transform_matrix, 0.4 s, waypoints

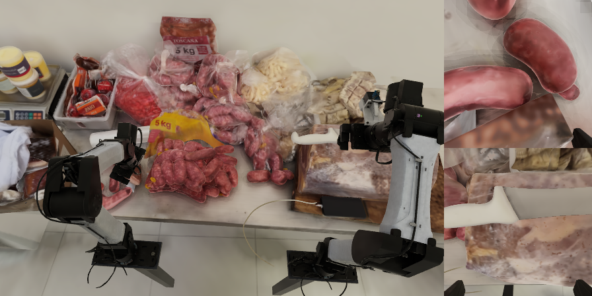R 275 -355 306, 43 0 -90, -1 -100 0, 94. L 300 372 32, 24 26 -94, 94 -32 15, 94. Camera -159 -8 914, 54 4 -84, 6 -100 0
right matrix: 0.901 -0.011 0.434 0.275 -0.010 -1.000 -0.004 -0.355 0.434 -0.001 -0.901 0.306; gripper: 0.094
left matrix: 0.259 0.936 0.238 0.300 0.912 -0.318 0.259 0.372 0.318 0.150 -0.936 0.032; gripper: 0.094

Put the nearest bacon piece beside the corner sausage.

right matrix: 0.900 -0.009 0.435 0.275 -0.009 -1.000 -0.002 -0.355 0.435 -0.002 -0.900 0.306
left matrix: 0.258 0.952 0.165 0.278 0.919 -0.295 0.262 0.368 0.298 0.084 -0.951 0.043; gripper: 0.095
